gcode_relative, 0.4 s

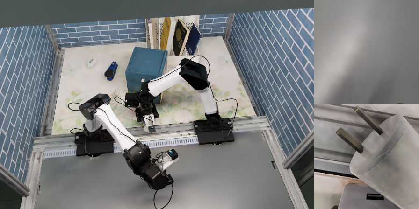R 72 35 23, 8 1 -100, -17 99 -1, 64. L -290 -19 122, 8 -58 -81, -88 -42 21, 60. Camera -696 67 1150, 61 -7 -79, -11 -99 0

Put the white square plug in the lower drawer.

T1 G91 G1 X0.2 Y0.2 Z1.8 A0.1 B0.0 C0.0 S37.1
T2 G91 G1 X0.0 Y0.0 Z0.0 A0.0 B0.0 C0.0 S59.6
